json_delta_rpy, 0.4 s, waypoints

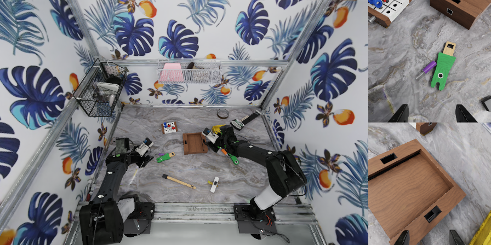R 374 -91 97, 53 53 -67, 80 -56 19, 42. L 261 255 123, 51 -47 -72, -69 -72 -2, 50. Camera -137 54 907, 63 0 -78, 1 -100 0

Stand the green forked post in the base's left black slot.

{"right": {"position": {"x": -18.4, "y": 73.0, "z": -3.7}, "rotation": {"roll": -5.2, "pitch": 6.7, "yaw": 22.0}}, "left": {"position": {"x": -1.8, "y": -4.2, "z": 7.8}, "rotation": {"roll": -1.3, "pitch": 0.0, "yaw": -1.3}}}
